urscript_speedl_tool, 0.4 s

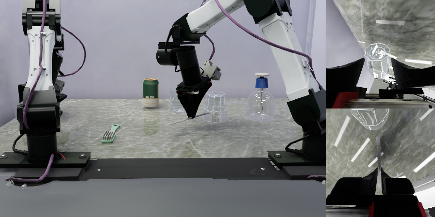R 89 250 988, 25 94 22, 73 -4 -68, 9. L -433 261 1089, -34 94 -8, 94 34 -4, 86. Camera 303, 0 23 97, 100 0 0

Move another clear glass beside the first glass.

speedl(in_tool([0.039, 0.116, 0.035, -0.12, 0.00, 0.31]), a=5) # right
rq_move(255) # right
speedl(in_tool([0.000, 0.002, -0.001, 0.00, 0.01, 0.00]), a=5) # left
rq_move(96) # left
